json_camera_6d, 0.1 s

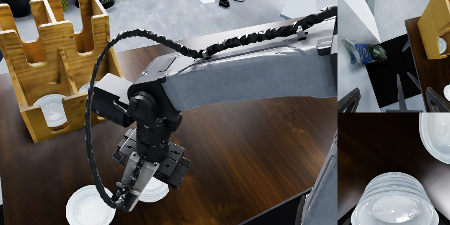R -36 123 569, -9 65 75, -89 -39 24, 93. L -443 -80 333, -21 21 95, 97 -8 24, 93. Camera 554, 10 -66 -75
{"right": {"position": [-0.036, 0.123, 0.569], "rotation": [-0.448, 0.649, -0.615, -0.890, -0.391, 0.236], "gripper": 0.093}, "left": {"position": [-0.443, -0.080, 0.333], "rotation": [-0.123, -0.974, 0.191, 0.969, -0.076, 0.235], "gripper": 0.093}}

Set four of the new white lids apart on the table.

{"right": {"position": [-0.037, 0.124, 0.569], "rotation": [-0.448, 0.649, -0.615, -0.890, -0.391, 0.236], "gripper": 0.088}, "left": {"position": [-0.443, -0.080, 0.333], "rotation": [-0.122, -0.974, 0.191, 0.969, -0.076, 0.235], "gripper": 0.093}}
